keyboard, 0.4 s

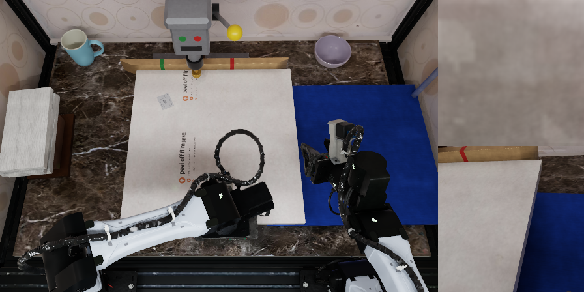R 219 747 312, -31 44 84, 95 18 25, 60. L 10 826 133, 8 100 0, 100 -8 3, 92. Camera 942, -1 92 39, 100 1 0

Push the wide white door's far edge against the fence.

R> a29 f68 w17 k8 e3 j2 x1 L> a2 f2 s2 i1 j1
